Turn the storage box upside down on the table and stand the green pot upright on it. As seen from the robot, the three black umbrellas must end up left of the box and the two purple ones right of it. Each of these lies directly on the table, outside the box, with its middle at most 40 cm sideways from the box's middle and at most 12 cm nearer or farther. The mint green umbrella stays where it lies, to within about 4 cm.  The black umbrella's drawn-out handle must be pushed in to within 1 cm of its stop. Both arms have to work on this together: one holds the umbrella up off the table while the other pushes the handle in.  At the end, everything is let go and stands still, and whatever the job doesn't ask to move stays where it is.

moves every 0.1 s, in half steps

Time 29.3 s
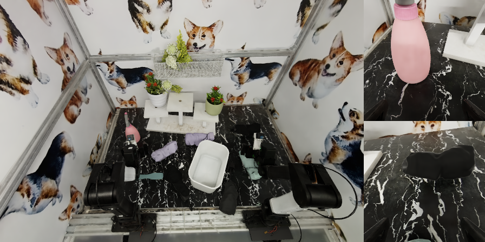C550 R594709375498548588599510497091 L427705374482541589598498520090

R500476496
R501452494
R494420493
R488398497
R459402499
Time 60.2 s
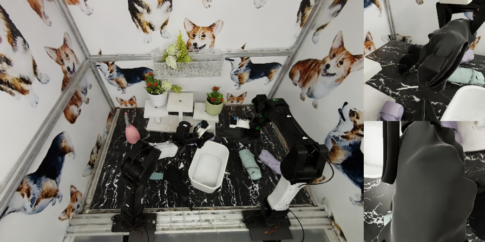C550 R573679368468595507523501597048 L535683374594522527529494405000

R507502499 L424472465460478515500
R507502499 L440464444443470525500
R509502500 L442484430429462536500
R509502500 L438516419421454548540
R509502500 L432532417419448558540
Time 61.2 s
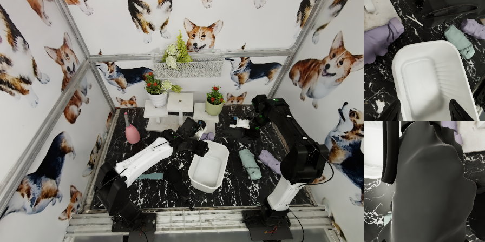C550 R573679368468595507523501597048 L519673347551581528577471443058

R507502499 L399526423472450575500
R507502499 L412532456482462558500
R507502499 L428532476488472541500
R505502498 L445522490495480526500
R505502498 L461510498500486515500
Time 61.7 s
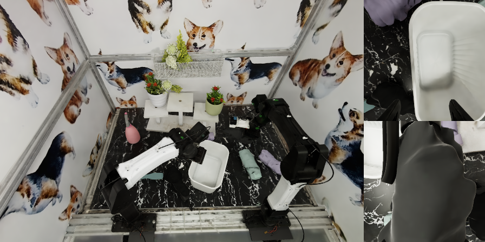C550 R573679368468595507523501597048 L511675339525593525589487457058

R505502498 L473504501501490512500
R505502498 L477504503502490510500
R505502498 L478504501502492510500
R505502498 L479502503503492508500
R505502498 L479502503503492508500
R505502498 L481502502503492508500
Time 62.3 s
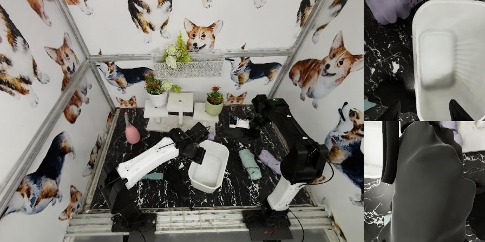C550 R573679368469595507523501597048 L510676339524594525590488458058

R505502498 L481504502503494508500
L481502502503494508500
L479502503503494508500
L481502502503494508500
L481502502503494508500
L481502502503494508500
L481502502503494508500
L481502502503494508500
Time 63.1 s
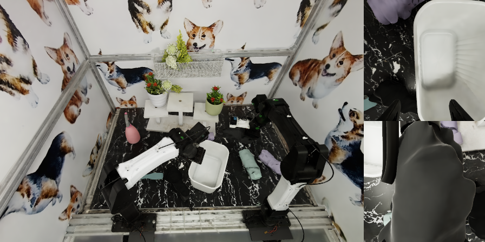C550 R573679368469595507523501597048 L510676339523594525590489459058

L482502501501494507500
L484502501502494505500
L487502500502494505500
L487502500502494505500
L487502500502496505500
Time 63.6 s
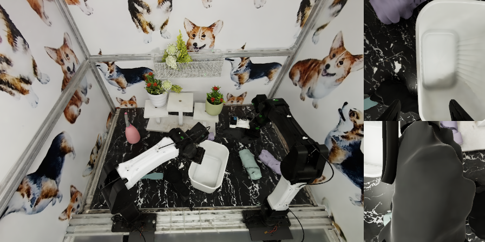C550 R573680368469595507523501597048 L509676339522594526591489459058

L486502502502496505500
L487502500502496505500
L487522505502496505500
L488544508500496504500
L490568513500496504500
L494582517500496504500
L501582527
L507580532
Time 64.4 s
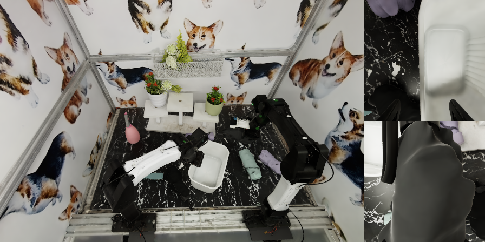C550 R573680368469595506523501597048 L509688341520595524591491461058

L509566528
L507550523
L503530517
L495518511
L490514507504498502460
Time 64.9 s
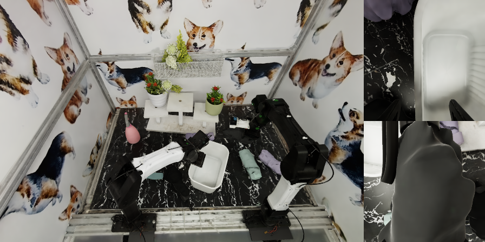C550 R573680368469595506523501597048 L512694344522594526591490461050

L488514503501498503460
L485516500500498504460
L485514500500498504480
L485514500500498504492
L486514498499498506495
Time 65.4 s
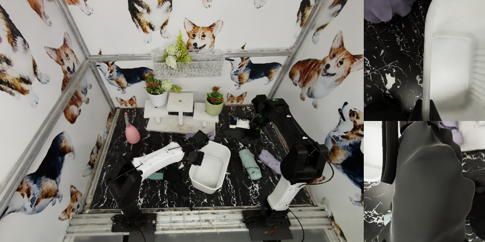C550 R573680367469595506523501597048 L512694344522594527591489461006

L486514498499498506495
L485514500499498506495
L484490497
L483464494
L478432495
L480404495
L468386503513502501495
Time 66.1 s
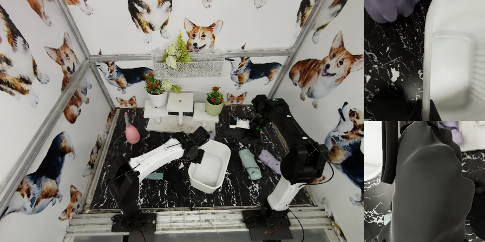C550 R573680367469595506523501597048 L511686344520595525591491460006

L451382506520504505495
L417382513534508513495
L397376524548510520495
L382374532556512526495
L379376539561512530495
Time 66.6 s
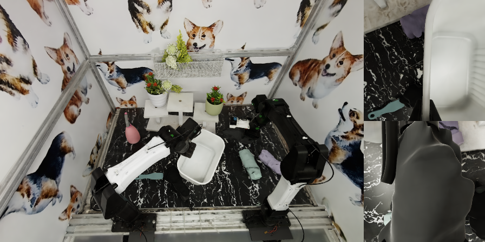C550 R573680367469595506523501597048 L498666346515589543588507454006

R477504498 L375382542560508538495
R454508495499502502500 L375388544557506544495
R414514492501504503500 L373390543555502549495
R377516490505506504500 L372386545553498553495
R356514494508510506500 L370380544552494554495
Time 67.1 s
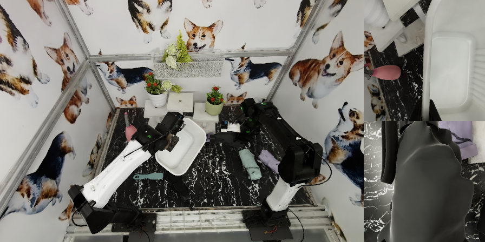C550 R560684363469595502521505598048 L476650353497575566579542455006

R351512498510514507500 L368376543549490555495
R353512505511518509500 L365374542546486558495
R353516510511520509500 L365370542545482560495
R349520513509520509500 L365370542541478560495
R347530514507520508500 L364370539538476561495
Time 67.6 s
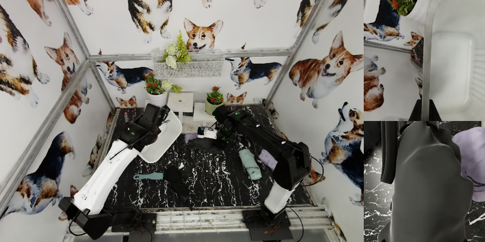C550 R531688357467594504522504598048 L453635361469557576559574468006

R343534517507520508500 L362370538534472561495
R339524521510520511500 L361370536530468560495
R333514525513520515500 L362370532525464560495
R330510526515520516500 L364372533521460560495
R330512522513518515500 L384388528515462553495
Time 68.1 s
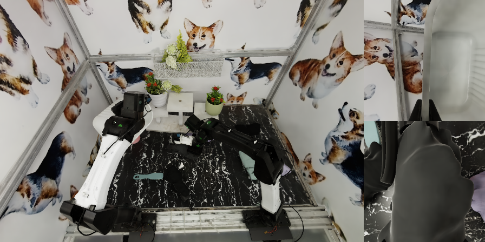C550 R502695354467594505526504596048 L429620369440536571533592480006

R330516517511518514500 L401400521513466543495
R331520513511516514500 L436418506515476529495
R332524512509516513500 L463430494519484517495
R340534509510516511500 L479442488520488509495
R348542506508516510500 L483448488520490505495
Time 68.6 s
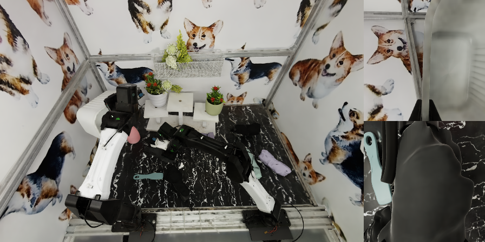C550 R471702353463592510530502595048 L421615373430528566519596480006

R388550504507516510500 L486452487521490503495
R425554505507516508500 L486452487522490501495
R463536509506514505500 L486454487522490501495
R471514520509512509500 L486456487522490501495
R471504524508510510500 L486456487522490501495
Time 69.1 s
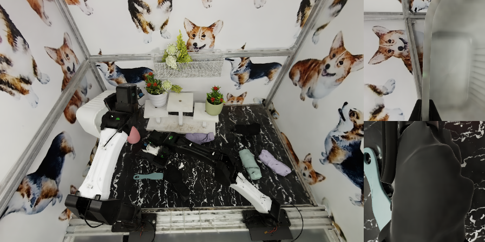C550 R462709351464593511534502594048 L421615373430527566519596480006

R472504523508508510500 L486456487522490501495
R473504521508506510500 L486456487520490500495
R473504521509506509500 L486458487520490500495
R475504522509506509500 L486458487520490500495
R476504520509506509500 L486460487520490500495
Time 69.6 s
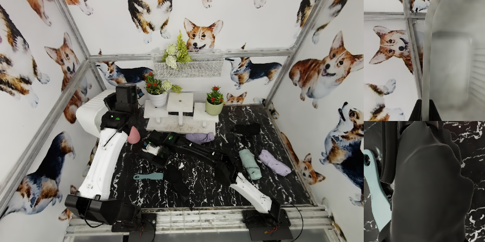C550 R462709351463592511535502594048 L421614373430527566519596480006

R476504520509506509500 L486460487520490500495
R476504520509504509500 L486460487520490500495
R476504520507504510500 L486460487520490500495
R476504520507504510500 L486460487520490500495
R474504519507504510500 L486462487518490499495
R473504516507504508500 L490468489515492500495
R473504516508504510500 L492476490512496499495
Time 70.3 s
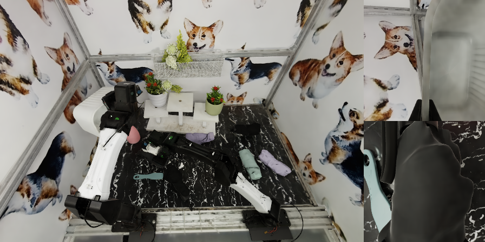C550 R462709351464592512535502594048 L419611372427523565518597486006

R473502516508504510500 L495484491509498500495
R474502519508504510500 L497488492507498499495
R474496519508504510500 L497490492
R474494519508504510500 L497492492
R474494519508504510500 L499492493
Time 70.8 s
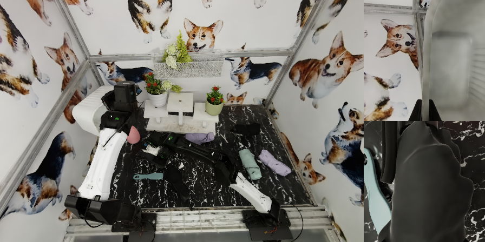C550 R462711351464593511535502594048 L419610372426522564518598488006

R474494519508504510500 L499492493
R474494519508504510500 L499492493
R472494518508504510500 L499492493
R475494517508504510500 L499492493
R480494515507504508500 L499494493
R485496513506504507500 L498494495
R486498511505502504500 L499498497
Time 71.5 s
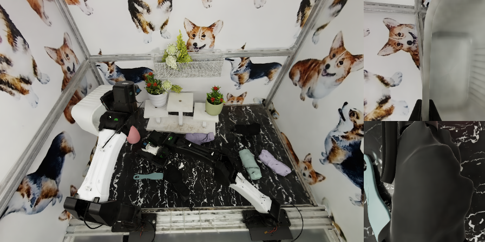C550 R460710353462591513536501593048 L419609371426521564519598490006

R487498509505502504500
R487498509505502504500 L499504502
R490498507 L500504500
R490498507 L499504502
R487516509 L499504502
R484534510 L499504502
R482554511 L500504500
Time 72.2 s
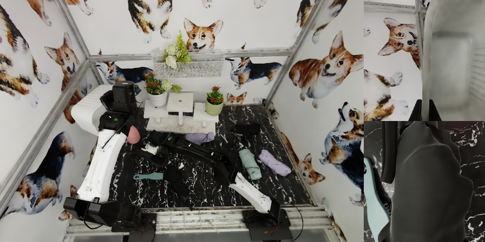C550 R459711353461591514536501593048 L419609371426521564519598490006

R483572512 L500504500
R483578512 L499504502
R483574512 L499504502
R483550512 L500504500
R486526511505502504500 L500504500
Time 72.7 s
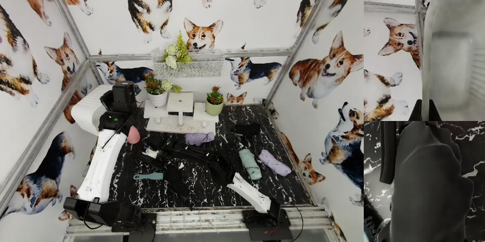C550 R458721354461591514536501593048 L419609371426521564519598490006

R490518508503502503525 L499504502
R493520506502502501525 L499504502
R496520505502502501515 L500504500
R502524501 L500504500
R504526500 L499504502
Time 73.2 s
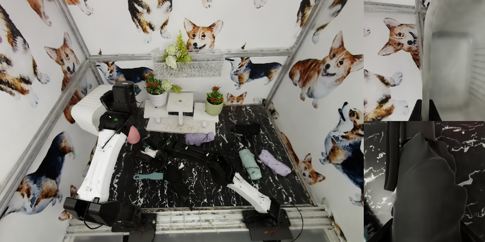C550 R455720355458589516536500593071 L419609371426521564519598490006

R507528499 L499504502
R513506495498506495500 L499504502
R518486495497510497500 L499504502
R525458489496516500500 L499504502
R531428485495520502500 L499504502
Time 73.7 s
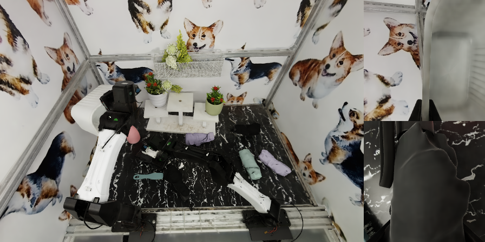C550 R457721354459590515539502592071 L419609371426521564519598490006

R541402477497526507500 L502504501
R545388468499528513500 L502504501
R570408442496534514500 L502504501
R579426424496536518500 L502504501
R587454410495540520500 L502504501
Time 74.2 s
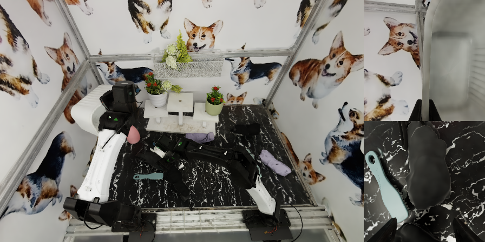C550 R472705344458589518554508584071 L419609371426521564519598490006

R583466408495544526500 L502504501
R581480414496544529500 L502504501
R582492416498544530500 L502504501
R579502422498540530500 L502504501
R576508425498538528500 L502504501
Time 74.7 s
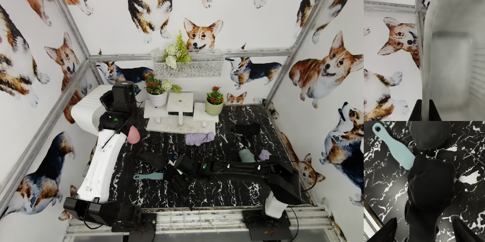C550 R492705322453585524569519570071 L419609371426521564519598490006

R559506443497532525500 L502504501
R542504460499528522500
R520498485501520516500
R509496500504514511500
R504496506504510506500
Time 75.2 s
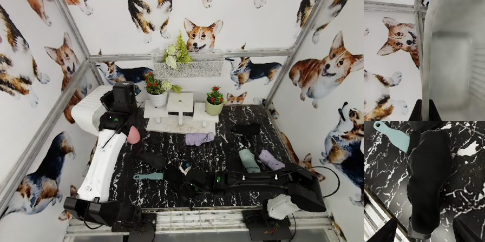C550 R498706315448581527574527561071 L419609371426521564519598490006

R504498506505508502505
R507502503504506500500
R507502503504504500500
R508502501
R508502501
R508502501
R508502501
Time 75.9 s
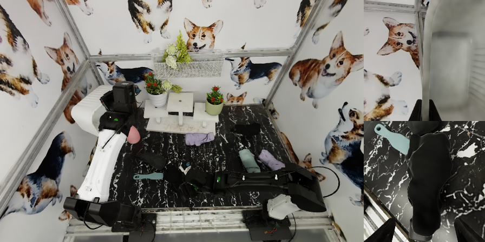C550 R498705315448581528575528560075 L419609371426521564519598490006

R508502501
R508502501
R505502502
hold
hold
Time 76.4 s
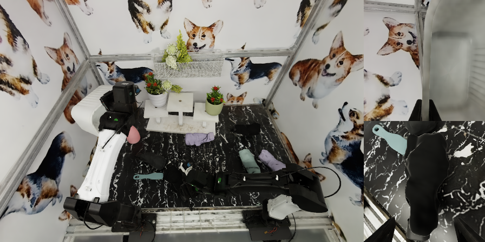C550 R499706315448580530576526560075 L419609371426521564519598490006

hold
hold
R488520503
R474538508
R462560516
R455578521
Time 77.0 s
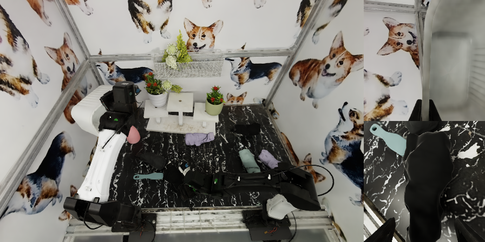C550 R496711316449581530576526560075 L419609371426521564519598490006

R457564522
R458542520
R458520520501500507500
R457512522503500508500
R463516523
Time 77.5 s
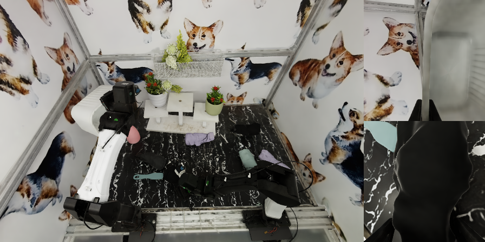C550 R491720318449581530576526560075 L419609371426521564519598490006

R469522521
R478518519500500500494
R484512517500500500494
R492512512499500497488
R493510510499500497488
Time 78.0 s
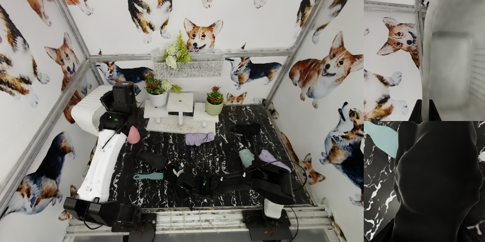C550 R489721319448580530576527559064 L419609371426521564519598490006

R493510510499500497488
R493512510499500497488
R493510510499500497488
R493510510499500497488
R493510510499500497488
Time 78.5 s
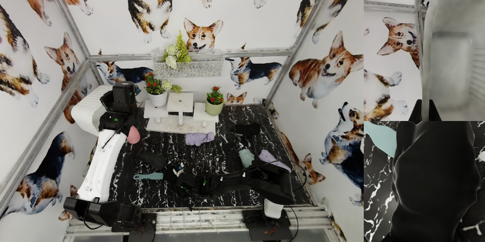C550 R489721319448580530576527559049 L419609371426521564519598490006

R493510510499500497488
R493510510499500497488
R494510508499498497494
R500510504499498497494
R504488500499498497494
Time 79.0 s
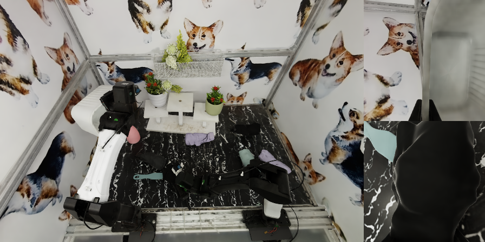C550 R487721320448580531576527559048 L419609371426521564519598490006

R504468500499498497504
R503438503
R500412509
R492382523
R477358536504496511500
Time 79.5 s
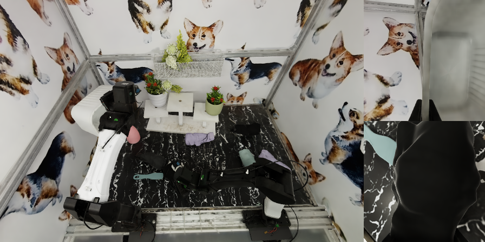C550 R488714323453583530578524558048 L419609371426521564519598490006

R461356566507492514500
R454368587509490513500
R449400607508488510500
R443436615507486508500
R443480615503484503500
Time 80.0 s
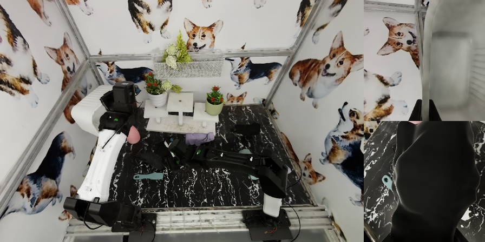C550 R478694345446577534576527560048 L419609371426521564519598490006

R442500612504484502500
R439510611505482504500
R432508612507482510500
R433520604509482513500
R436532598509484513500
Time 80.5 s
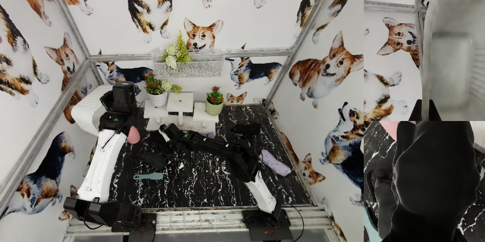C550 R468704370446578532574525563048 L419609371426521564519598490006

R446532570508484512500
R450520552509486515500
R462490525509488515500
R464462512510488518500
R465444510511490518500
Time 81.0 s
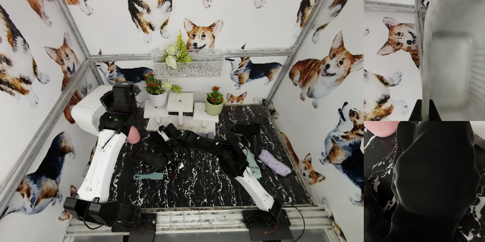C550 R466716377447579529572524565048 L419609371426521564519598490006

R465440510511492518500
R469446510510494518500
R472452509508494517500
R473454507508494517500
R473454507508494517500
R473454507509494515500
R473454507509494515500
R473454507509494515500
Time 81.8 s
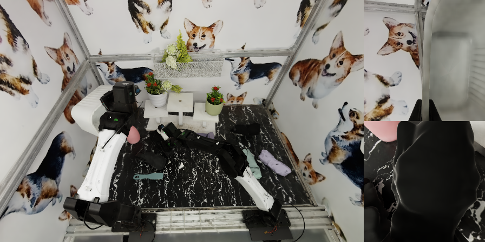C550 R465714378445578530571525566048 L419609371426521564519598490006

R474454508509494515500
R474456508509494515500
R477460507507496514500
R480464506507496514500
R480466504506496511500
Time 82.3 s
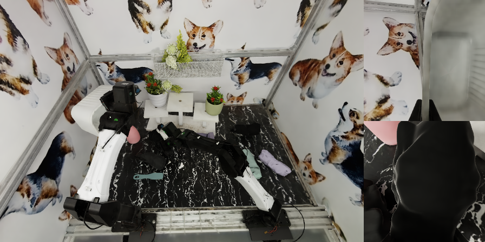C550 R464713378444577530570525567048 L419609371426521564519598490006

R480466504506496511500
R482466505506496511500
R483468503506496511500
R482466505506496511500
R483468503506498511500
R483468503504498511500
R485468504504498511500
R483468503504498511500
R483468503505498509500
R480482506505498509500
R477494507504498511500
R473512507505498509500
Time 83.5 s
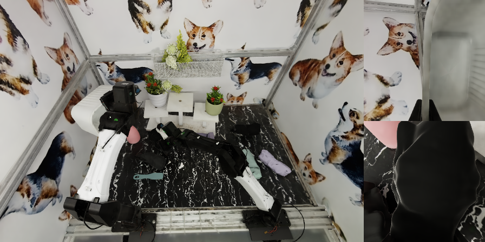C550 R463713379443576531570526567048 L419609371426521564519598490006

R473526507503498508500
R469528506503498508500
R467524509505498509500
R465512510506498511500
R466514511506498511500
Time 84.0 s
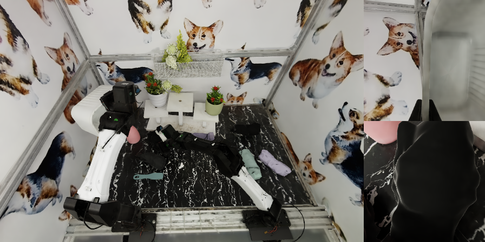C550 R461720381442575531569526567048 L419609371426521564519598490006

R476518504503498508500
R482518501
R488518497501498503524
R492518494499498502524
R493516492499498502516
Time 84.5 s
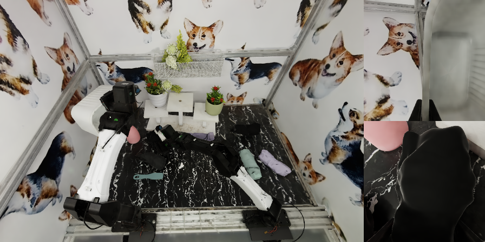C550 R458720382440573533569526568070 L419609371426521564519598490006

R495516491
R499520488
R500522487
R507502484495498496500
R514482480495498496500
R524454476495498496500
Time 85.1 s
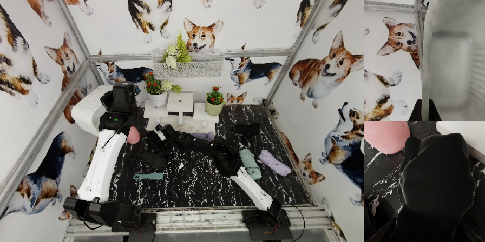C550 R458720383439572533568527568070 L419609371426521564519598490006

R534424469495498496500
R549400465495502498500
R558386465494506499500
R594406462486528496500
R629438462476550491500
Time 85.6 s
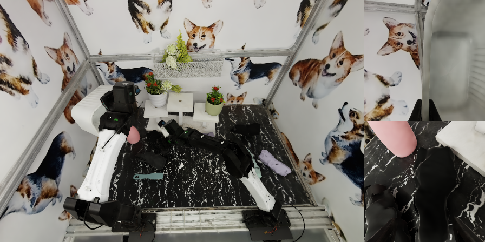C550 R467703377441573534571528564070 L419609371426521564519598490006

R661474461468566488500
R673488467466576487500
R679492469469580490519
R680490467471582491519
R679488465474582490511
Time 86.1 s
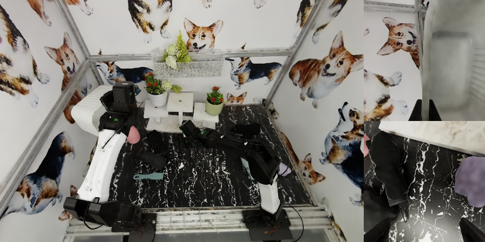C550 R497699372462582542592531523089 L419609371426521564519598490006

R678488462476584491500
R680492466476584489500
R687500466476586489500
R691506477477588487500
R693510482478588486500
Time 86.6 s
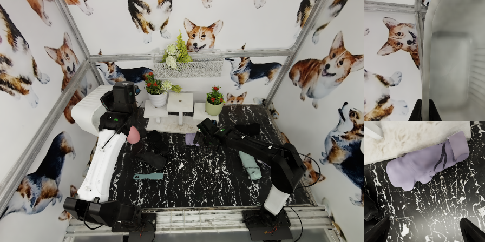C550 R528696370485588545591530472089 L419609371426521564519598490006

R691514497479588484500
R686518506479588484500
R678520519481586483500
R668520532483584484500
R651522553486580483500
